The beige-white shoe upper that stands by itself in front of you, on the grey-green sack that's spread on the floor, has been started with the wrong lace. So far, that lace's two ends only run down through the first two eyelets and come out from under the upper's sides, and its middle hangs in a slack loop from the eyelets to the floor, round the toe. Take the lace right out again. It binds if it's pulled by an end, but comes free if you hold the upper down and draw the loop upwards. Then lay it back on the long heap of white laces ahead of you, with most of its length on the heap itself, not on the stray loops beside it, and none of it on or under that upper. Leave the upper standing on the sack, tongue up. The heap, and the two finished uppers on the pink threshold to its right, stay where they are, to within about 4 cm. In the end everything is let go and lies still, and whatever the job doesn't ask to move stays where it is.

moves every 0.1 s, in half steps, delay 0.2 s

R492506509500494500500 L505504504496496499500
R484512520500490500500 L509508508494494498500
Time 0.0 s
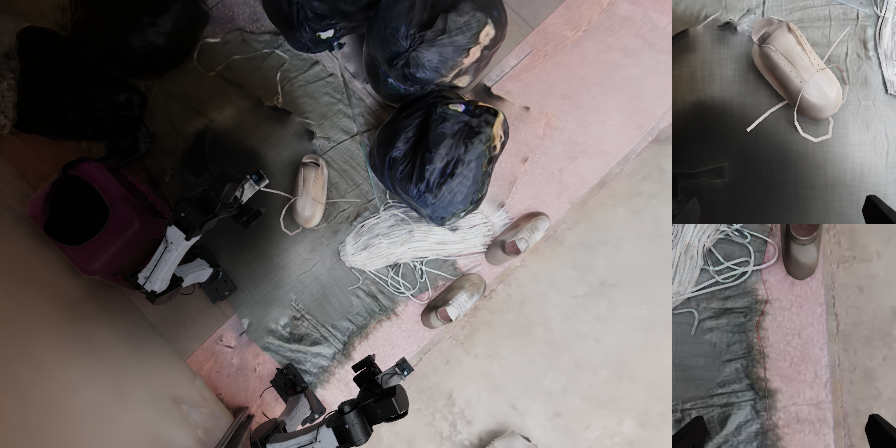C583 R534796185538588529564498423095 L443793303536588532561504421095

R464526548497476500492 L525520520485484496484
R445534571497462497492 L539530529477478494484
R426542595497450495488 L553540540466468491475
R419548604497446495492 L562542545463462485483
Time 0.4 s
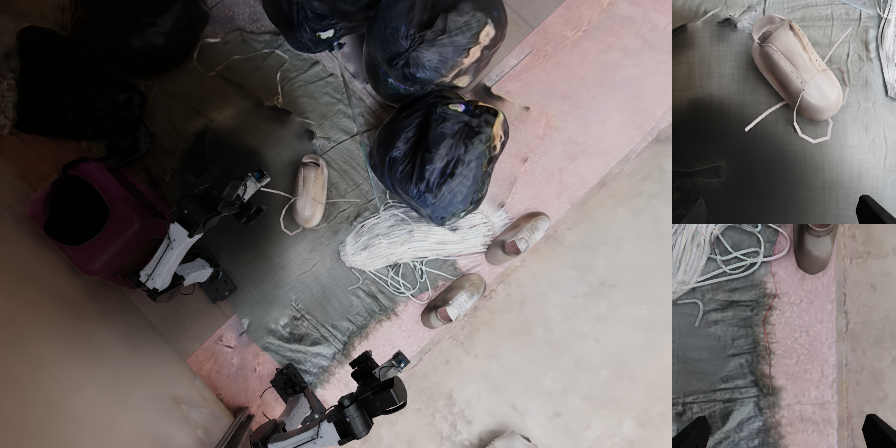C583 R530802192531590531573498432087 L445796305533590529565500424079

R417552613498442493488 L567538544461458481475
R420554615498442493491 L568534543461456481484
R423556618499444494488 L569532545460454480476
R425558622498442496492 L568534547458452482483
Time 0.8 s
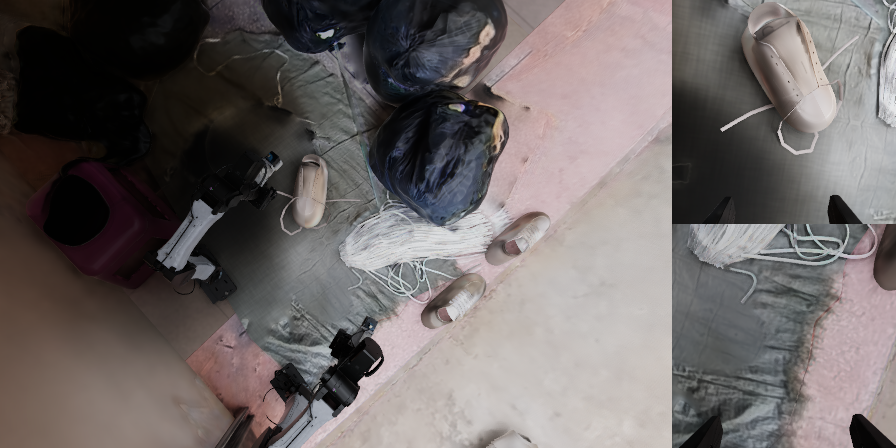C583 R516811207520591536590497457074 L453805311532593518576486436051

R425564625498440496488 L563538543457452483475
R422564625498438496491 L561538539455452482483
R418564624498436496488 L559538532455454482476
R414562626498434499492 L556538530454454483484
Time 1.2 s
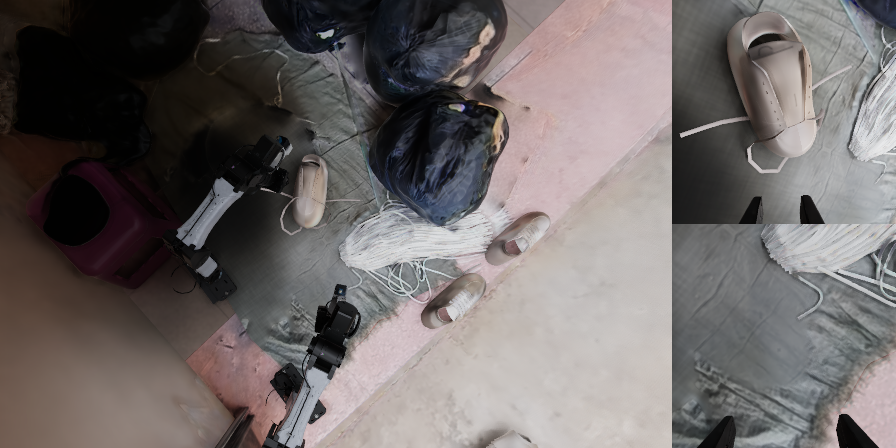C583 R500823228507593536600496492057 L464814321535594505587469462015

R410558630500434500488 L558552524459470487500
R409548638504432501492 L560566521465486489500
R408546636506430502488 L554570510469498493500
R404548631505428504491 L546564504475504493500
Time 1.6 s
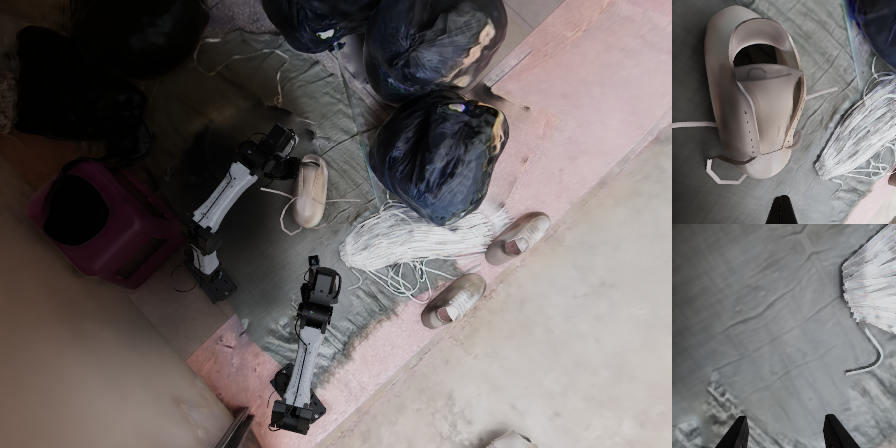C583 R486837247495595530597497525042 L472823326540592494590460484000

R407558625500430503489 L532540498482504493500
R407564618497432503493 L524522496488504493500
R420574602492444501500 L515506494491502495500
R432582584488456498500 L511502493493502497500
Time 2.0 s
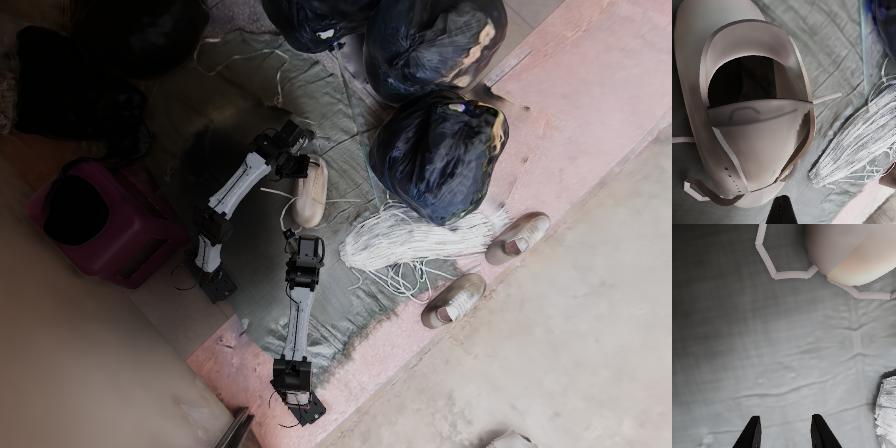C583 R473848270486595527583496556028 L477833328541590485590458487000

R448578558485468496500 L506502492493502497500
R460570540485476496500 L506500492494502498500
R472548519485482496500 L505500494494502498500
R482532506487486497500 L503502493493502499500
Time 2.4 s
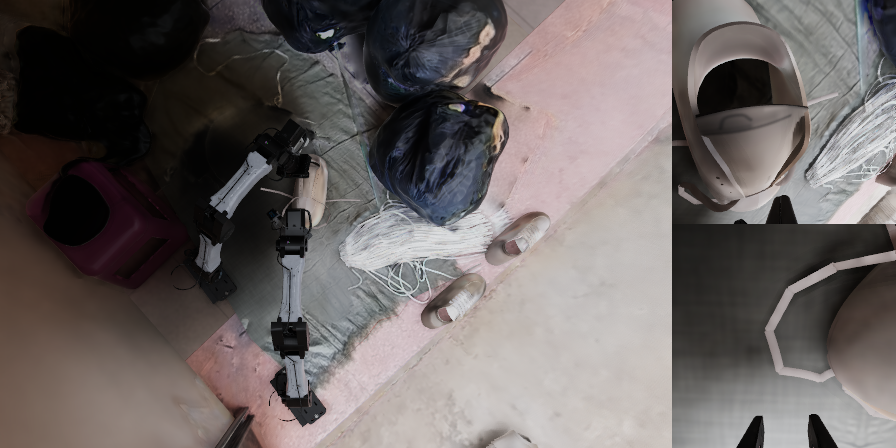C583 R464861285483596522571497570028 L478833328542590484589456488000

R491516492490492497500 L502502494493502499500
R496508486490494497500 L501502493
R495508483491494498500 L496502492
R493506487493496499500 L497500495
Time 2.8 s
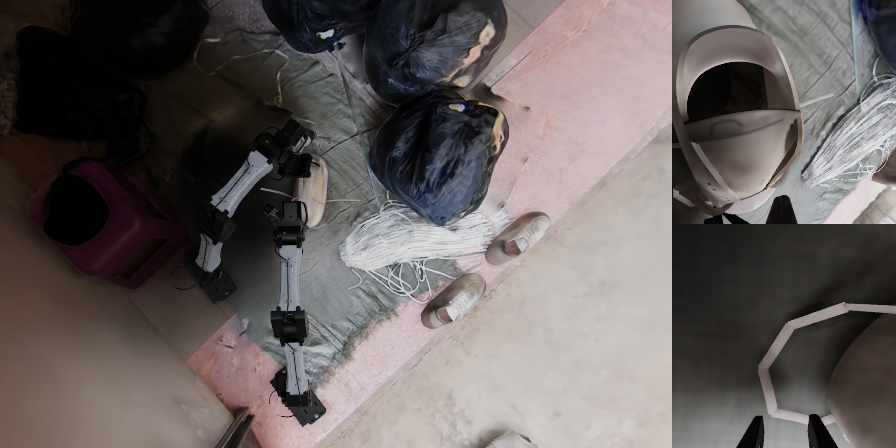C583 R462864288483597519569498573028 L479833328543589483588455488000

R493510487493496499500 L497500497
R493510487493496499500
R493508489493496499500
R495508493
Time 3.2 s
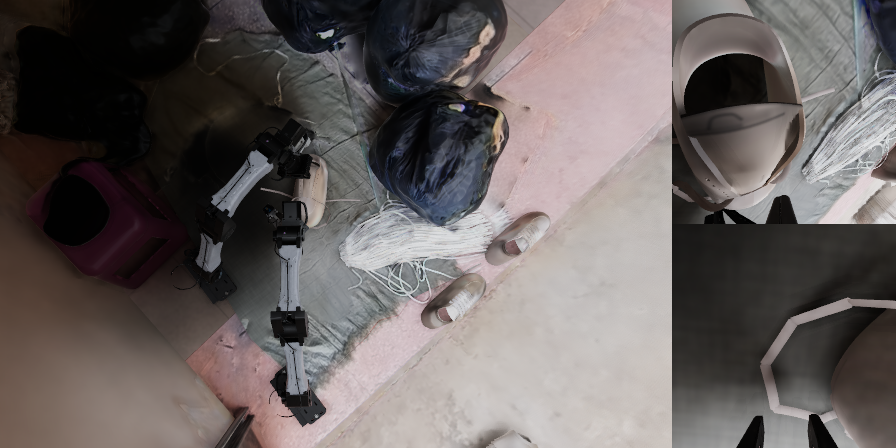C583 R462864287483597519568498573028 L479833327543589481588455488000

R498504496
hold
hold
hold
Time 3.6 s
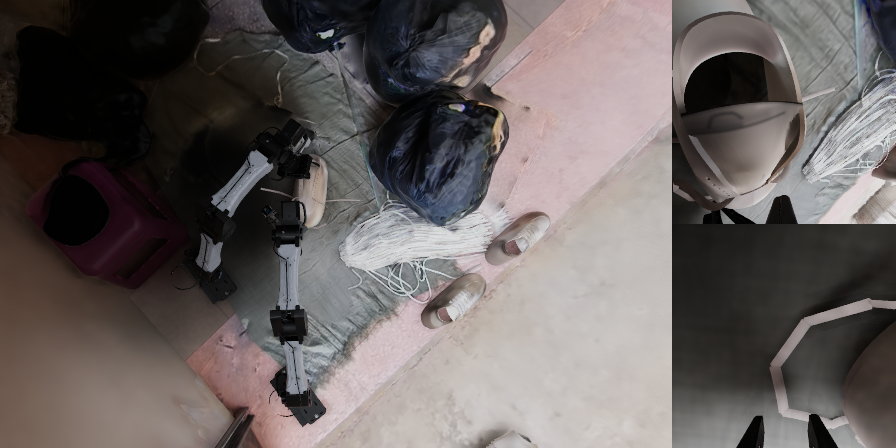C583 R461865286483597516567500574028 L478833327542589481589455488000

hold
R500498503
R500498503
R502498504
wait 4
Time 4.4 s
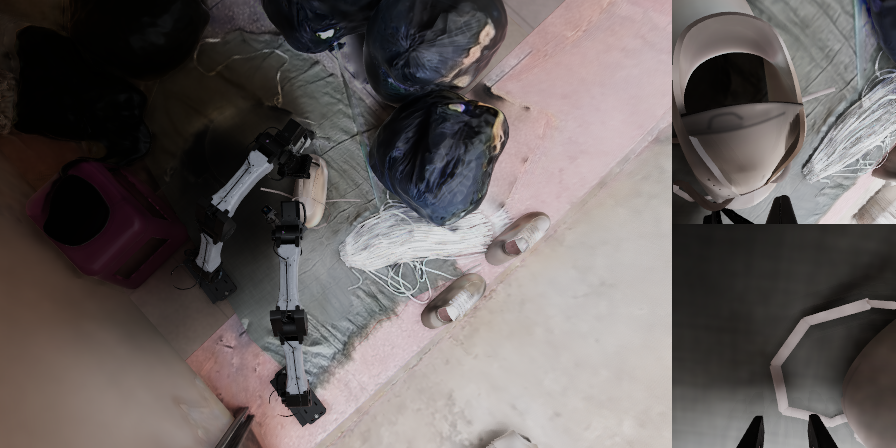C583 R461865287483597516567499574028 L479833327542589481589455488000

hold
hold
hold
hold
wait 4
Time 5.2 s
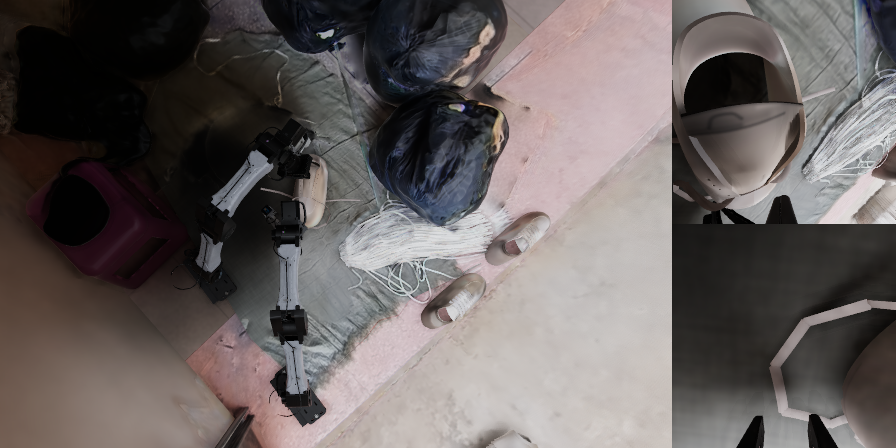C583 R461865286483597516567500574028 L479833327542589481589455488000

R497508500498498499500 L497508500
R494518501497496495500 L496514502
R492530501493496492500 L493528499
R488540498489494488500 L490538497
R487534494489494491500 L489536494
R490526490491496492500 L491524498
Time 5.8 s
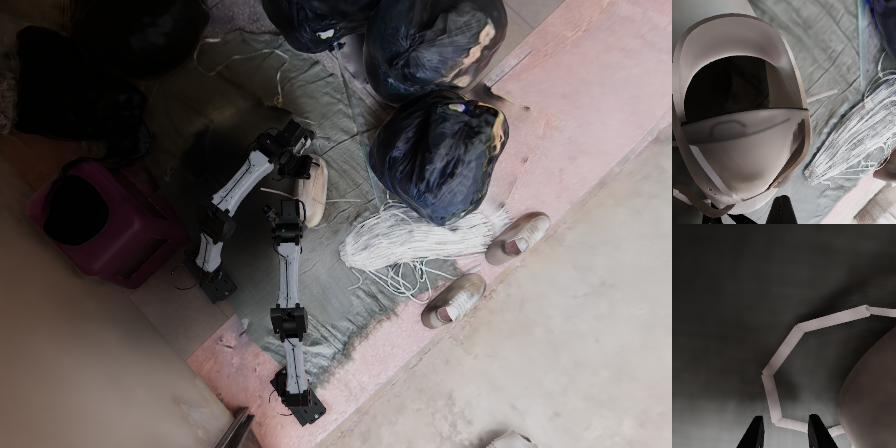C583 R461868288485598515567499575028 L478836327542589480589455488000

R495514483491498495500 L494510501505500497500
R497514485493498497500 L493514499
R497514485494498498500 L493514499
R497514485493498499500 L493514499
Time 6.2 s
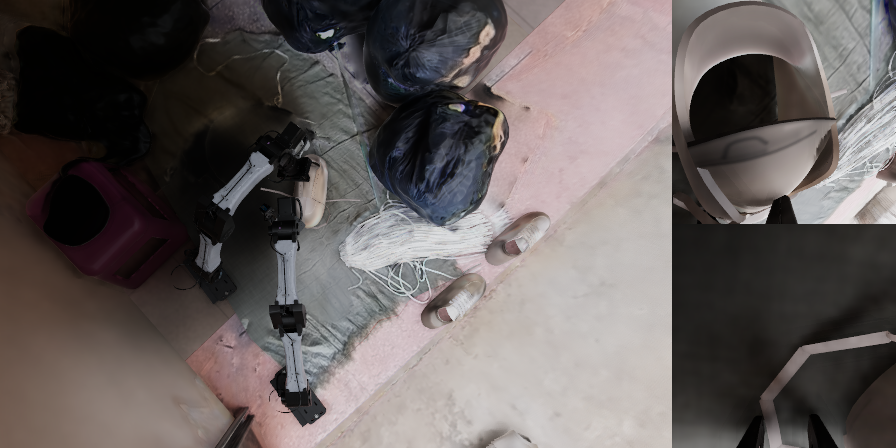C583 R460870289488598513565498576028 L478839326543588480588455489000

R497516485493498499500 L493514499
R497514485493498499500 L493514499
R497514485493498499500 L493514499
R497514485493498499500 L493514499
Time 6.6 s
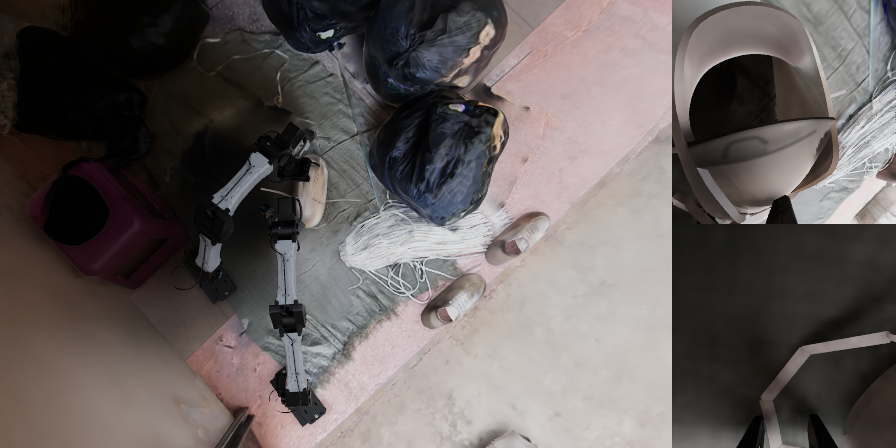C583 R460870289488598513565498576028 L478839326543588480588454488000

R497514485493498499500 L493514499
R497514485493498499500 L493514499
R499514486493500499472 L493514499
R499514486493500499472 L493514499
R503514493495500496489 L493514499
R505514497 L493514499
R507514498 L493514499
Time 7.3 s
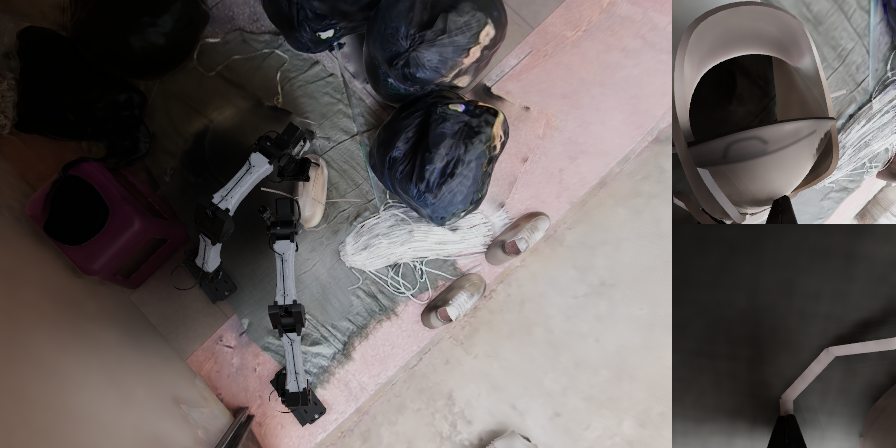C583 R459871287487599511564500577002 L478839326543588480588454488000

R507514498 L493514499
R507514498 L493514499
R507514498 L493514499
R500500500500500500499 L493514499
L493514499
R500498500 L493514499
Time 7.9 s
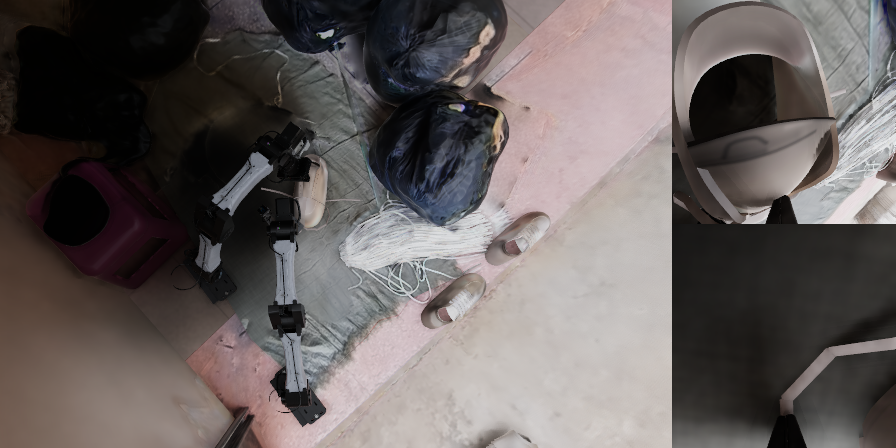C583 R459871287487599511564500577002 L478839326543588480588454488000

L493514499
L493514499
L493514499
L492514501
L493514499
L493514499
L493514499
L493514499
L493514499
R504488498503504500499 L493514499
R509480495504508501499 L492514501
R519452482507520503499 L493514499
R528424471509530508499 L493514499
R537386471514542511499 L493514499
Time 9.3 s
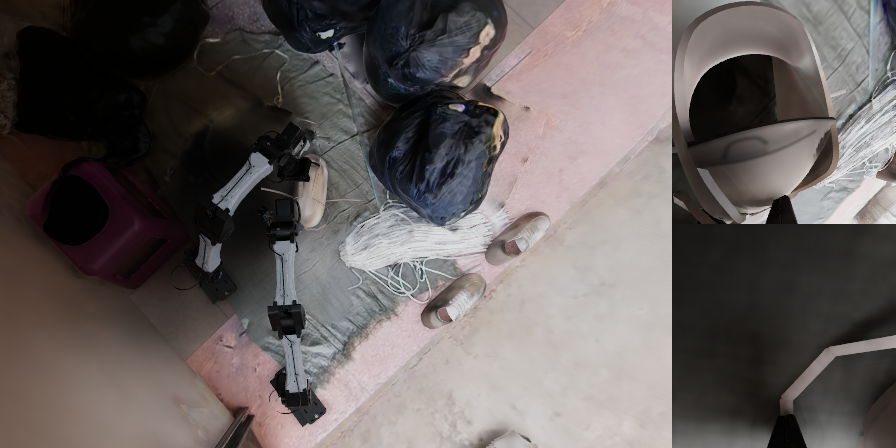C583 R459870286487598512565500576002 L478839326543588480588454488000

R546348488526550513499 L493514499
R547322512540552514499 L493514499
R542316518544552515499 L493514499
R536324522549550516499 L492514501
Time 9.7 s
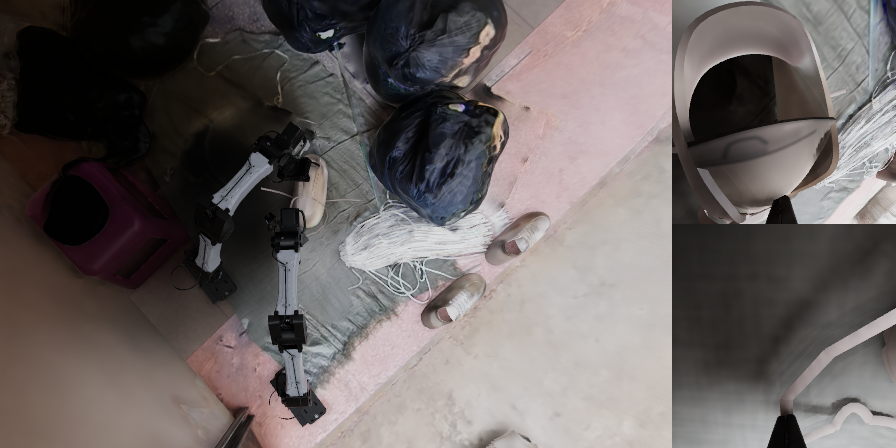C583 R465859276488598513578501562002 L478839326543588480588454488000

R534334522550550517499 L492514501
R537336525553548517499 L493514499
R540328530556548517499 L493514499
R544318535559548517499 L493514499
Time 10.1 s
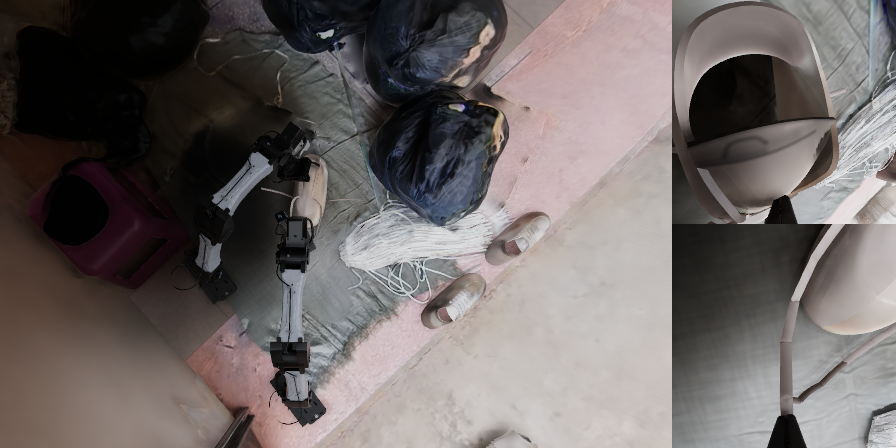C583 R471841276489595530589495545002 L478839326543588480588454488000

R545316534558550514499 L493514499
R544314531558550514499 L493514499
R546308529560550512499 L493514499
R546294529562550512499 L493514499
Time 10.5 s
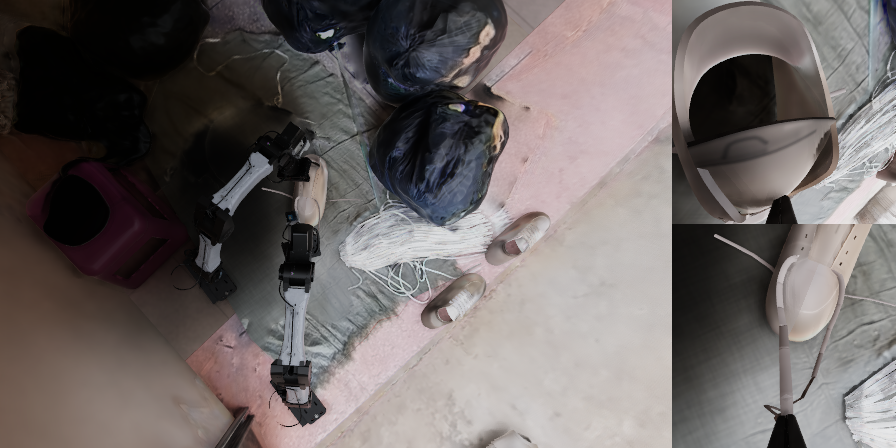C583 R477821279495586551597493521002 L478839326543588480588454488000

R545282526565552512499 L493514499
R541276523572538509499 L490514500
R536276516579526505499 L492514501
R530278511583516503499 L493514499
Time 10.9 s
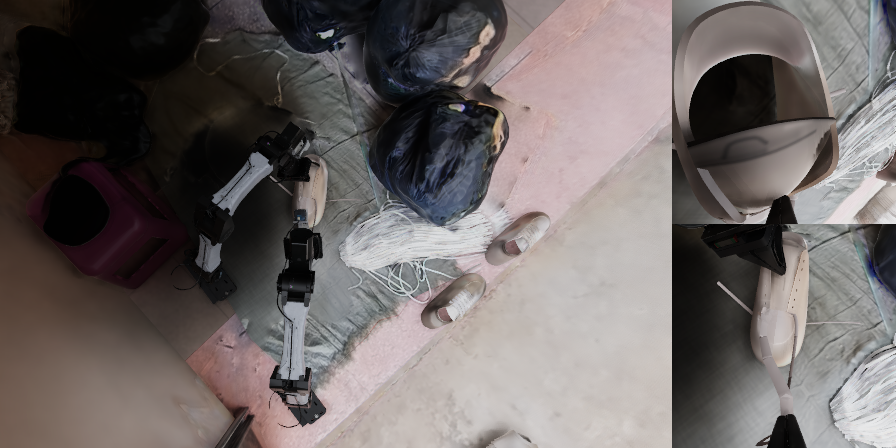C583 R481802283504574568600495500002 L478839326543588480588454488000

R525272510588510499499 L493514499
R518272509589508498499 L493514499
R514274509589506498499 L492514501
R511270506589504498499 L491514498
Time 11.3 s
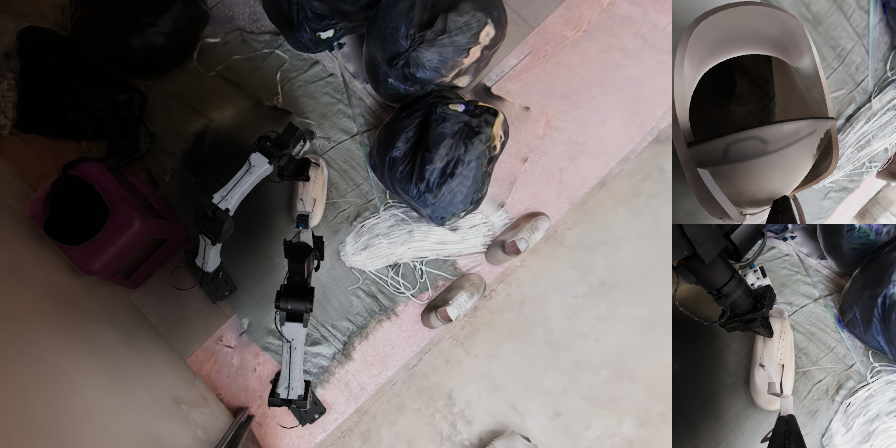C583 R484780284507551586600495495002 L478839326543588480588454488000

R510266500589504498499 L493514499
R509260492592504497499 L493514499
R507252485593502496499 L492514501
R506240477596502496499 L492514501
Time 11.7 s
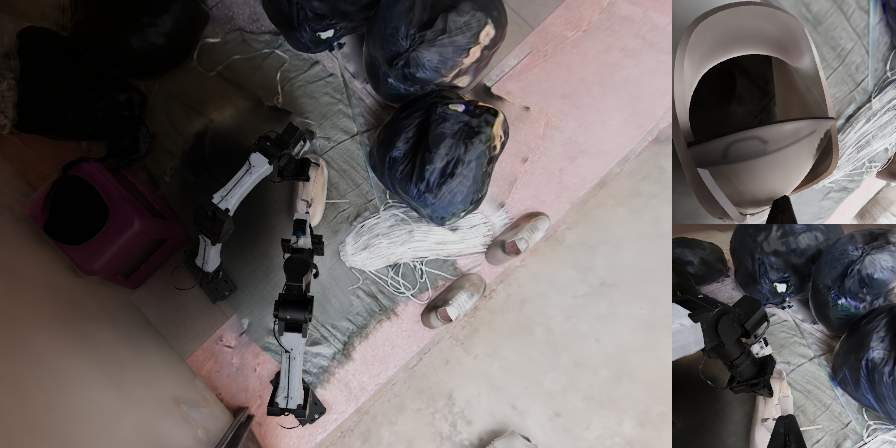C583 R484762289508525596600495493002 L478839326543588480588454488000

R505234468598502497499 L493514499
R505254468592502497499 L493514499
R503290474582500497499 L493514499
R505334478565500499499 L492514501
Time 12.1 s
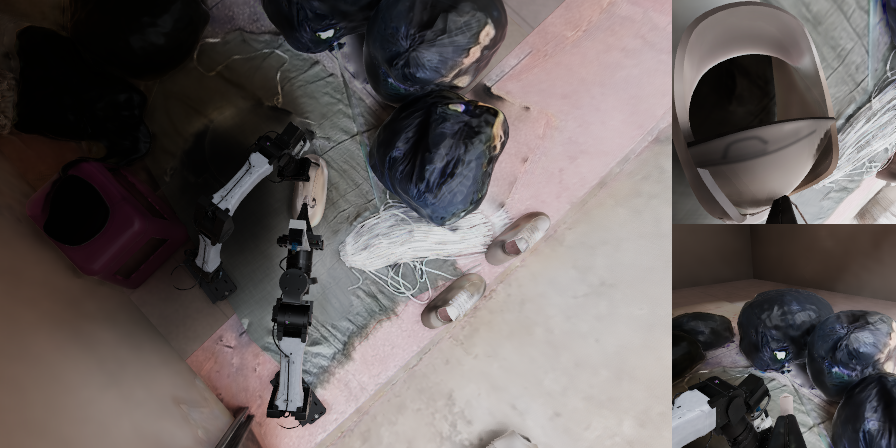C583 R484738290509494599599495491002 L478839326543588480588454488000

R505358475555500498499 L492514501
R502380468547500499499 L492514501
R501394460541500500499 L493514499
R501410457533500501499 L493514499
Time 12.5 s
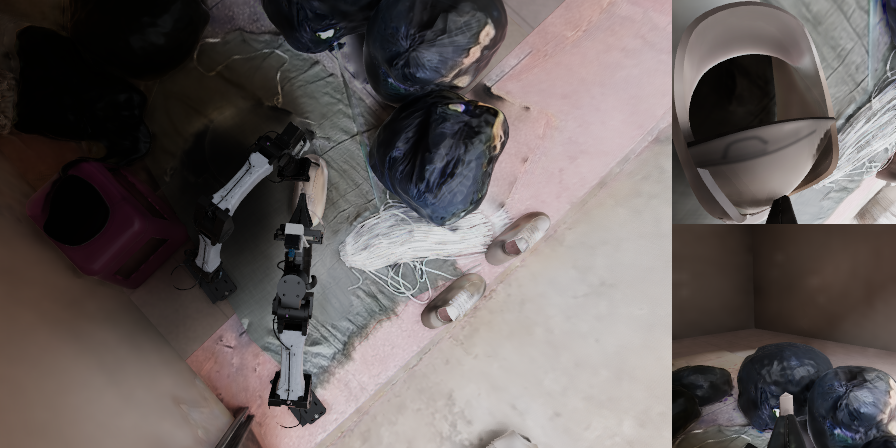C583 R485721293508470595599496490002 L478839326543588480588454488000

R503420458528500500499 L493514499
R503428461524500502499 L492514501
R502436463524500502499 L493514499
R502440466522500502499 L492514501
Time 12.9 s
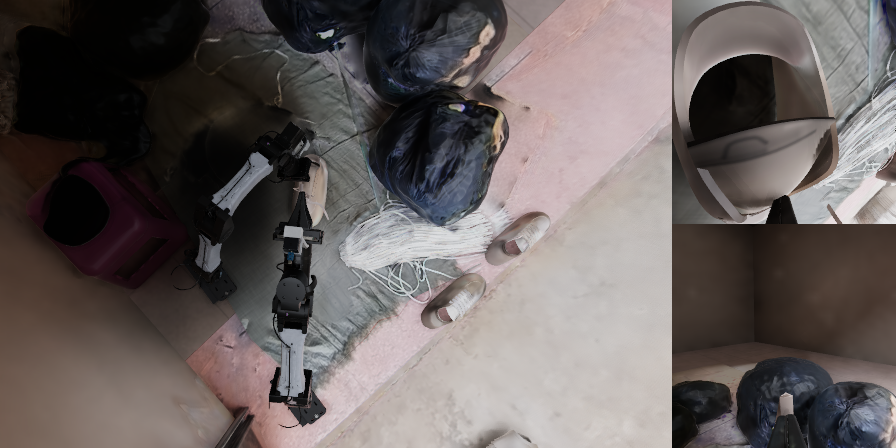C583 R485717292508465593599496490002 L478839326543588480588454488000

R502442466522500502499 L493514499
R502448468519500502499 L492514501
R501458473514500501499 L493514499
R504472480510500500499 L493514499
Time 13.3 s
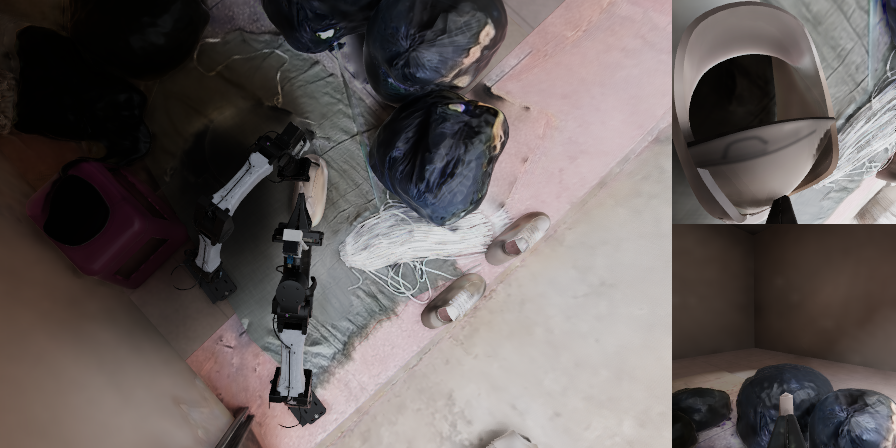C583 R484713290508460591599496490002 L478839326543588480588454488000

R503486487 L493514499
R503492493 L492514501
R502496494 L492514501
R502498494 L493514499
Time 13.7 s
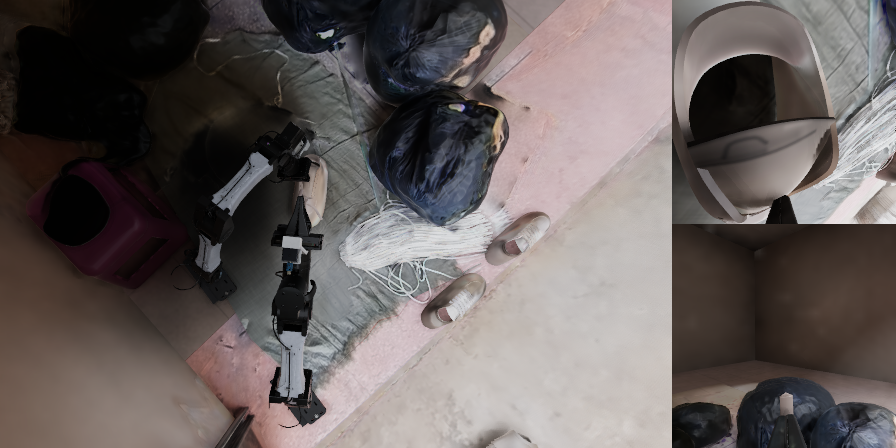C583 R484710289508456589599497490002 L478839326543588480588454488000

R501498496 L493514499
R499498494 L493514499
R498498496 L492514501
R498498496 L493514499
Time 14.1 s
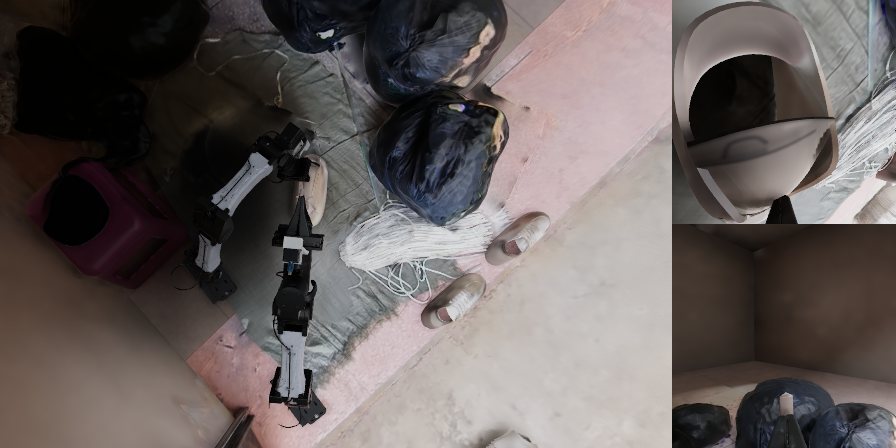C583 R485709289508456589599497489002 L478839326544588480588454488000

R498500496 L493514499
R498498496 L493514499
R498500496 L492514501
L493514499
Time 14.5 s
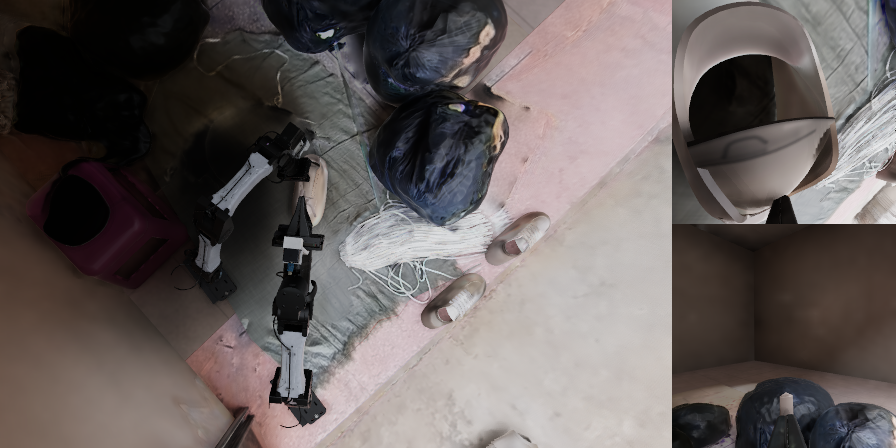C583 R485709288508456589599497489002 L478839326544588480588454488000

R499506504 L493514499
R499510507 L493514499
R500512510 L493514499
R501510508 L493514499
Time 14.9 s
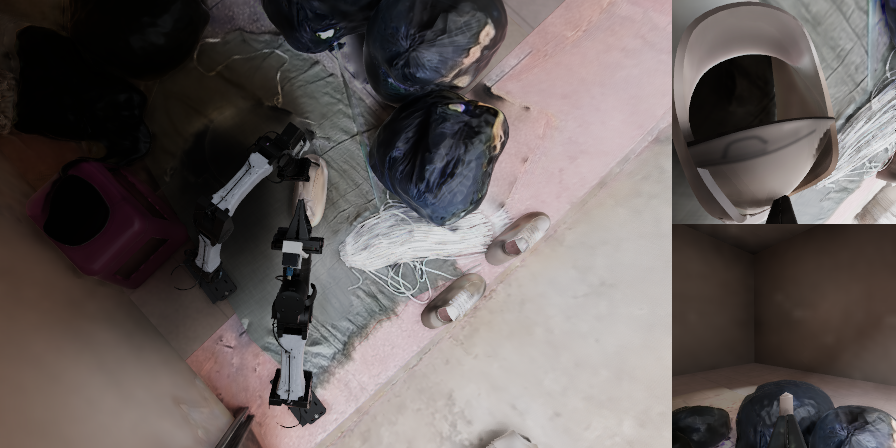C583 R485708287508455589599497489002 L478839326544588480588454488000

R501510508 L493514499
R499508507 L493514499
R501506506 L493514499
R501504506 L492514501
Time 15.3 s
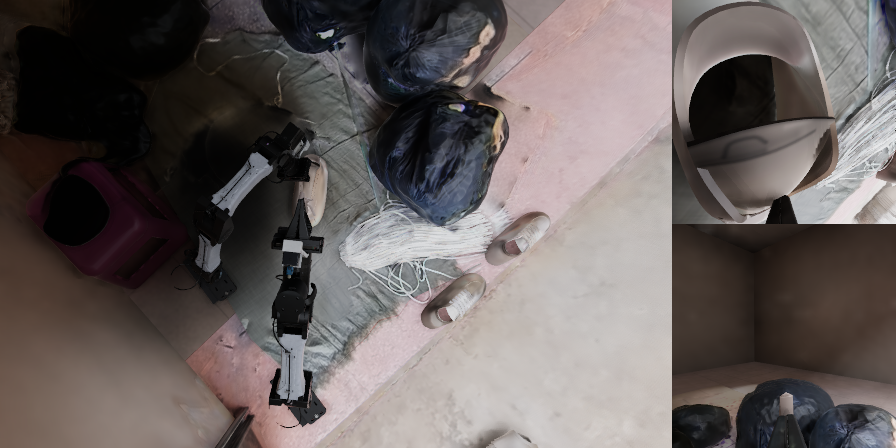C583 R485708287508456589599497489002 L478839326544588480588454488000

R500502503 L492514501
R500502503 L493514499
R500502503 L493514499
R500502503 L493514499
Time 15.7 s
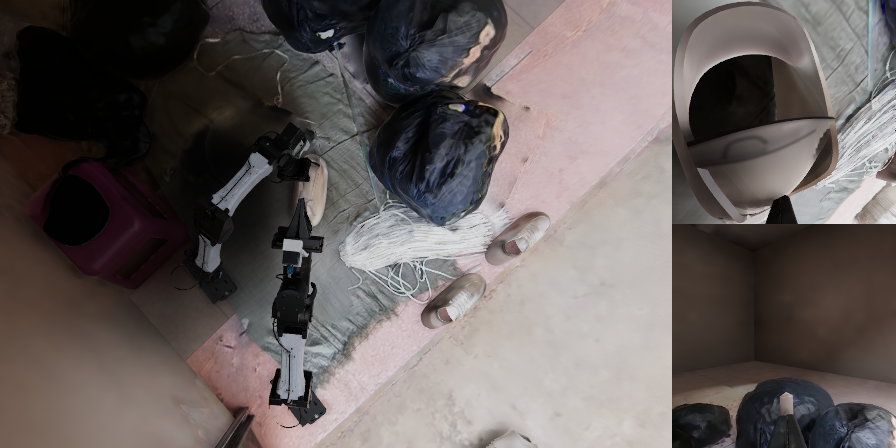C583 R485709288508456589599497489002 L478839326544588480588454488000

R500502503 L493514499
R500502503 L493514499
R500502503 L493514499
L493514499
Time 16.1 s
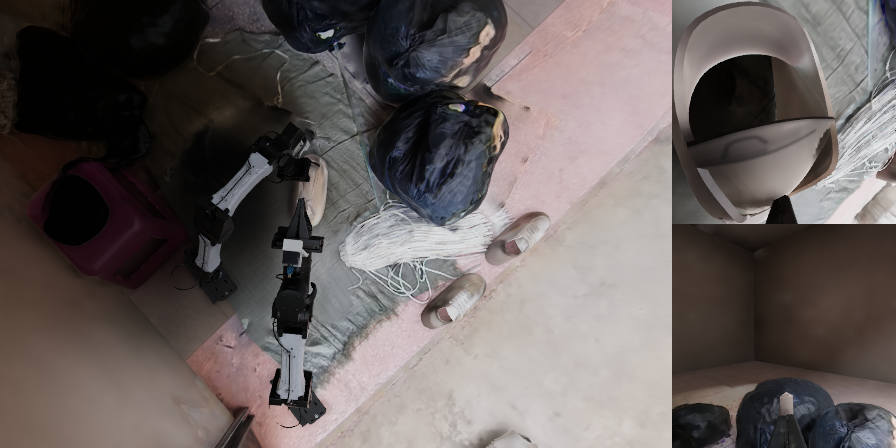C583 R485709288508456589599497489002 L478839326544588480588454488000

L493514499
L493514499
L492514501
L492514501
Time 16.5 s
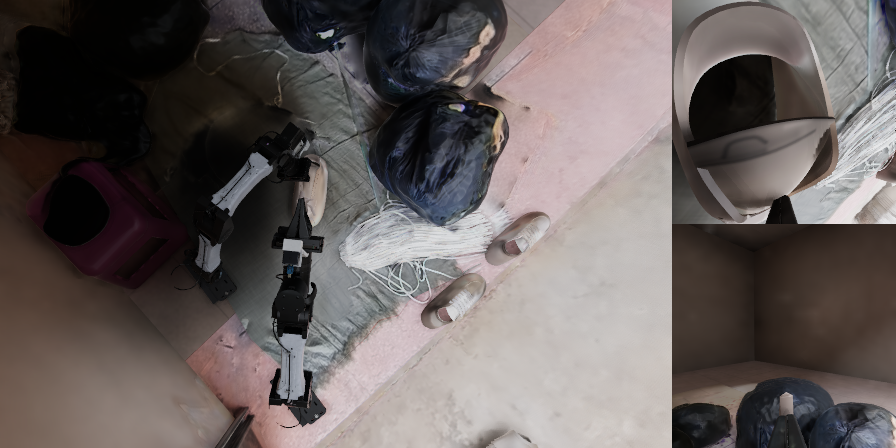C583 R485709288508456589599497489002 L478839326544588480588454488000

L493514499
L493514499
L493514499
L493514499
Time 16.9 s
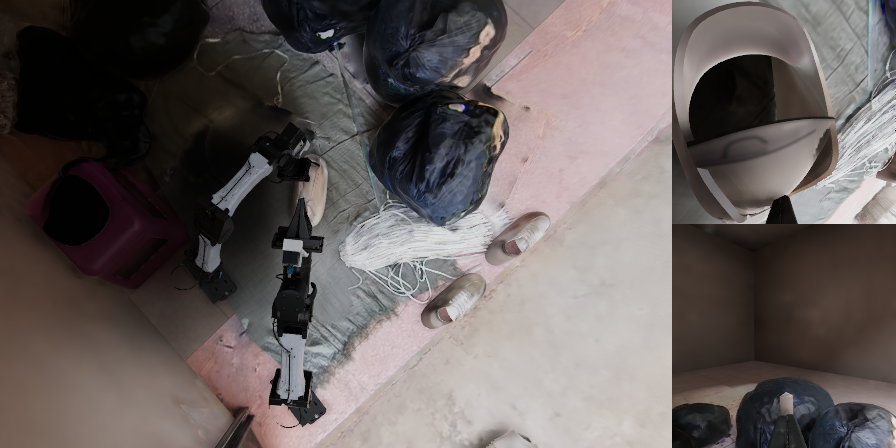C583 R485709288508456589599497489002 L478839326544588480588454488000

L493514499
L493514499
L493514499
L493514499
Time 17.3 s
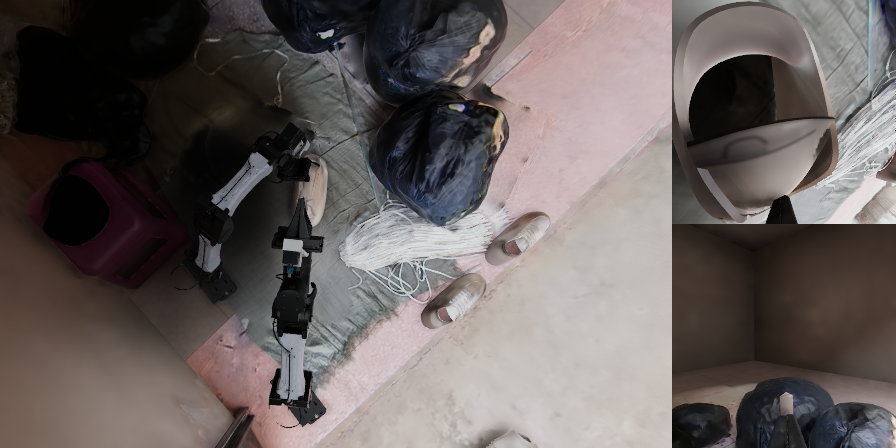C583 R485709288508456589599497489002 L478839326544588480588454488000

L492514501
L493514499
L493514499
L493514499
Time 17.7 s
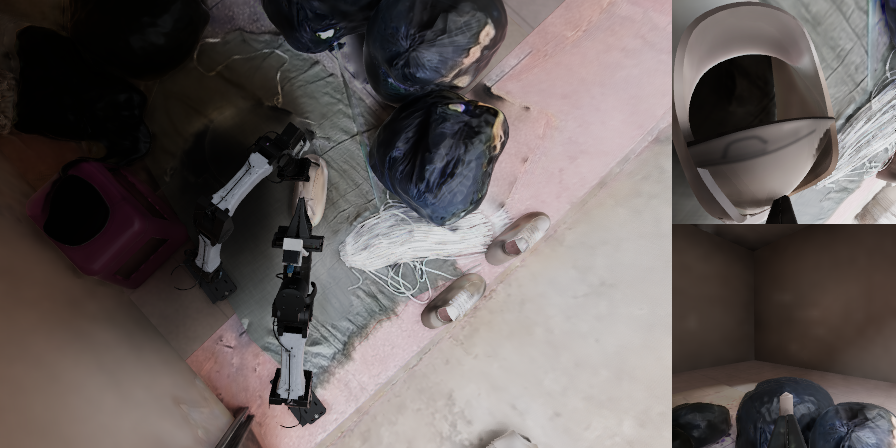C583 R485709288508456589599497489002 L478839326544588480588454488000

L493514499
L493514499
L493514499
L492514501
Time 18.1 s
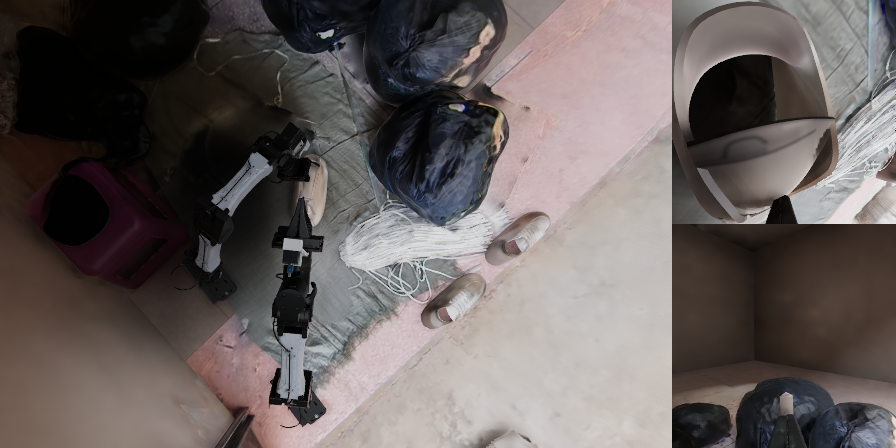C583 R485709288508456589599497489002 L478839326544588480588454488000

L492514501
L493514499
L493514499
L493514499
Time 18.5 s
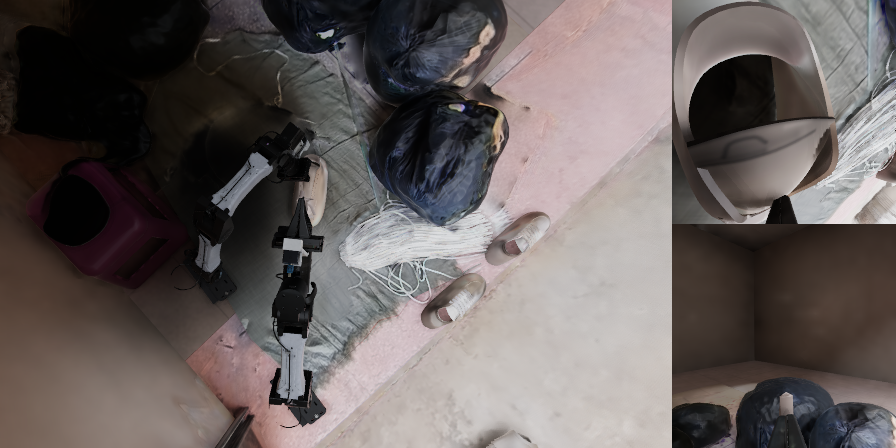C583 R485709288508456589599497489002 L478839326544588480588454488000

L493514499
L493514499
L493514499
L493514499
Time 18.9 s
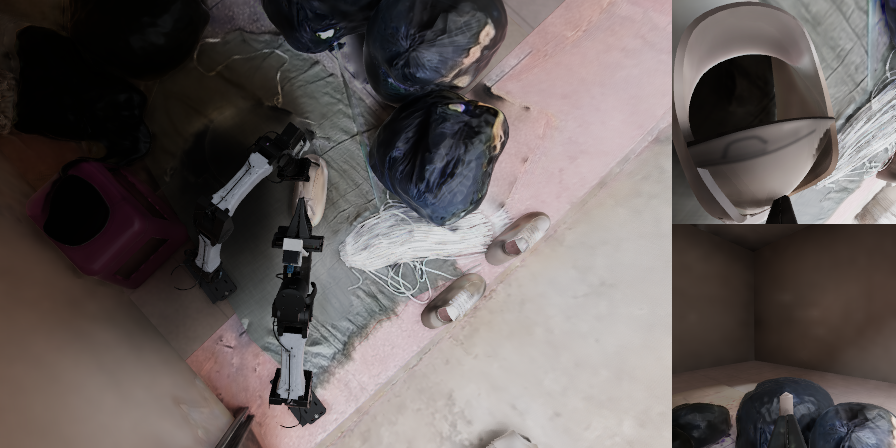C583 R485709288508456589599497489002 L478839326544588480588454488000

L493514499
L493514499
L492514501
L492514501
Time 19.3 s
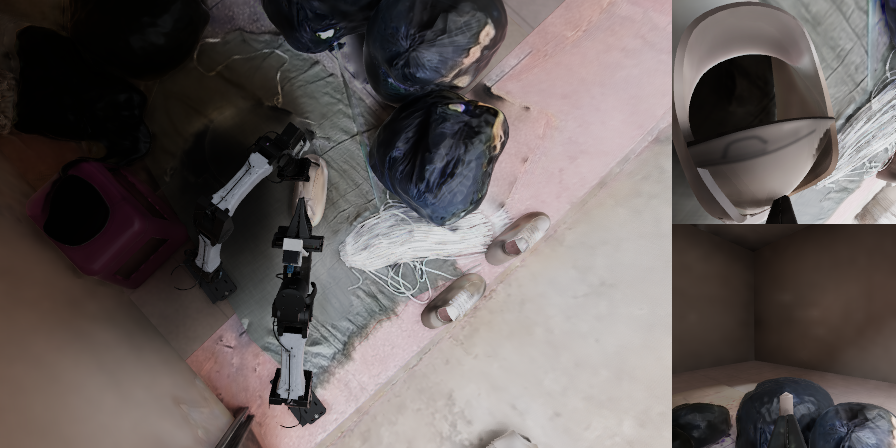C583 R485709288508456589599497489002 L478839326544588480588454488000

L493514499
L493514499
L493514499
L493514499
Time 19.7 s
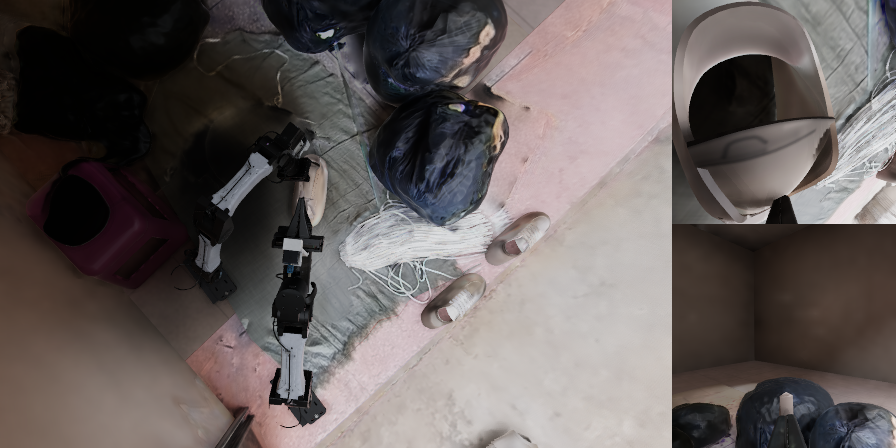C583 R485709288508456589599497489002 L478839326544588480588454488000

L493514499
L493514499
L493514499
L493514499
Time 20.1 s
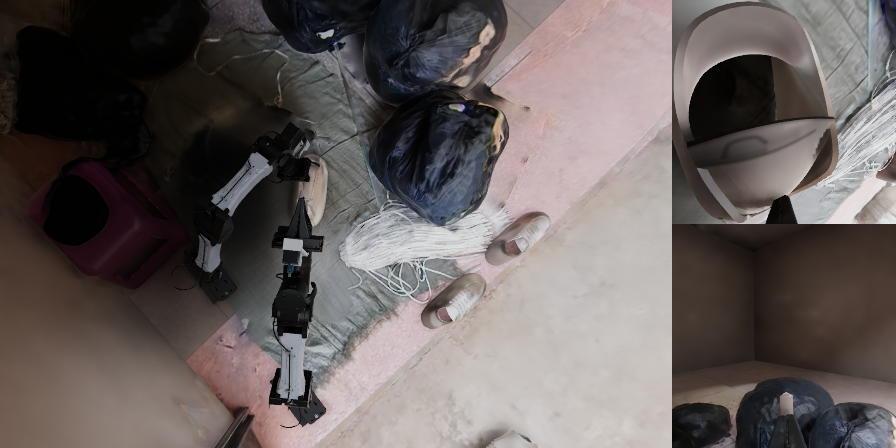C583 R485709288508456589599497489002 L478839326544588480588454488000

L493514499
L493514499
L492514501
L492514501
L493514499
L493514499
L493514499
L493514499
L493514499
L493514499
L492514501
L492514501
L493514499
L493514499
L493514499
L493514499
L493514499
L493514499
L493514499
L493514499
L493514499
L492514501
L492514501
L493514499
L493514499
L493514499
L493514499
L493514499
L493514499
L493514499
L493514499
L493514499
L492514501
L492514501
L493514499
L493514499
L493514499
L493514499
L493514499
L493514499
L493514499
L493514499
L492514501
L492514501
L493514499
L493514499
L493514499
L493514499
L493514499
L493514499
L493514499
L493514499
L492514501
L492514501
L493514499
L493514499
L493514499
R501502498 L487498500
R504504498497502500499 L484480500
R511512493493502502499 L468438502
R516516487490504502499 L453398503
R525526479485506503499 L443392503512506507500
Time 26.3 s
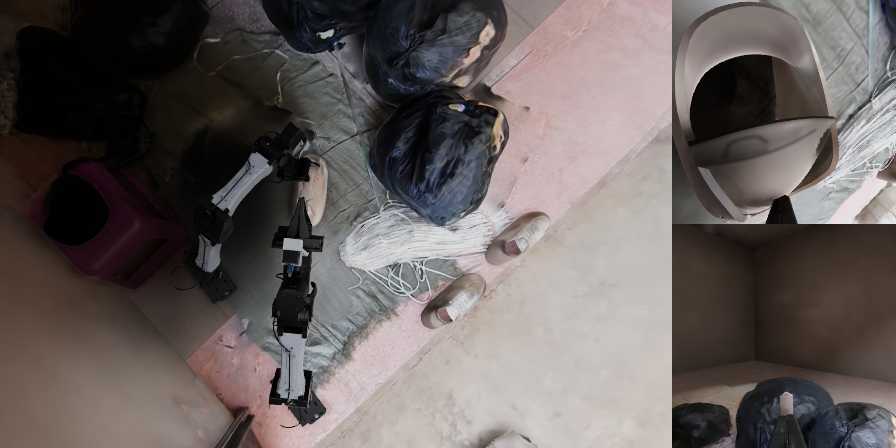C583 R485709288509456590599497489002 L477837326543588481588454487000

R530522466483508505499 L435412491516512515500
R536518449481510505499 L430438479522520523500
R542518442479512506499 L428438481528524525500
R550530438472514509499 L427430485535526523500
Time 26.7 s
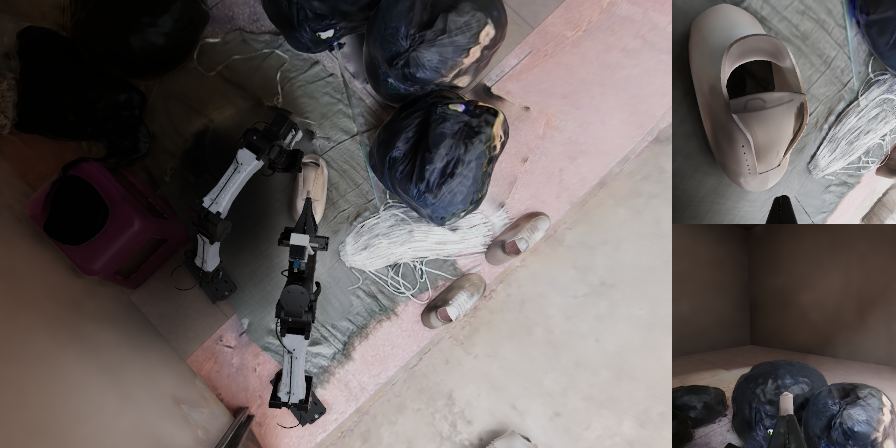C583 R489716287512466593599497486002 L471824330540591487589459481000

R558544438468516510499 L426420489541528523500
R562562442463518511499 L424420490544528522500
R565574445457518512499 L422422491544528522500
R569580450453518513499 L424426492544528522500
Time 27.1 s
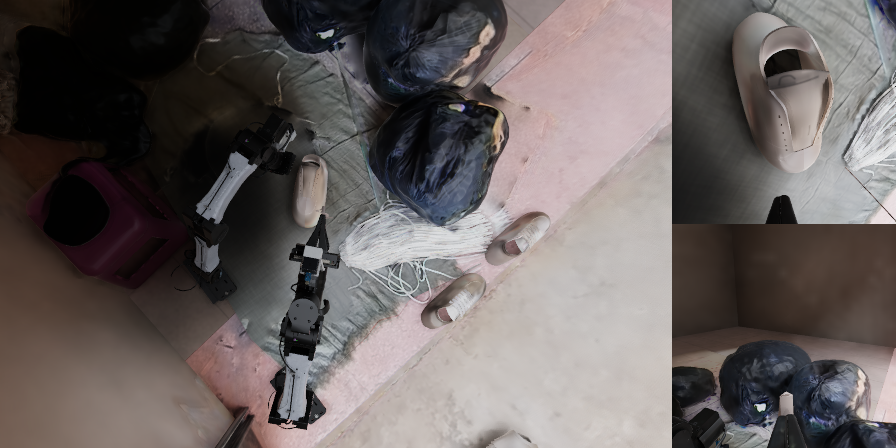C583 R498721278520479596598497479002 L462817329528596498589473464000

R571582454453520513499 L425432494541528523500
R574580462462518513499 L433442494536524522500
R578582473468518510499 L438452494531520520500
R586590492477516510499 L448464494523514516500
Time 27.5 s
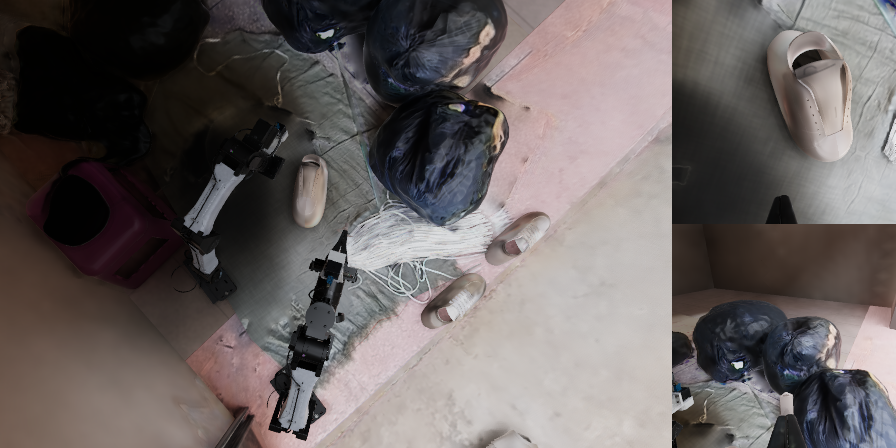C583 R510731271530501595595497470002 L454808329521597514585489448000

R589590508484514507499 L460472496517510511500
R587580519492512504499 L470478496512506507500
R585556528502510501499 L478484495508504506500
R588550540506510499499 L482484493506502502500
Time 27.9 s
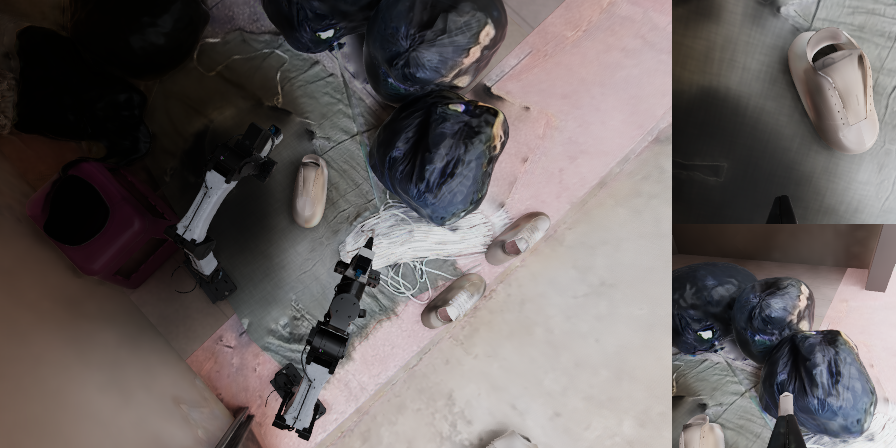C583 R526748270541517590591497459002 L449805329516597521581499442000

R592558549504510498499 L485484493
R595568551503510500499 L486484491
R595568551503510500499 L486484491
R595564548503510500499 L488484493
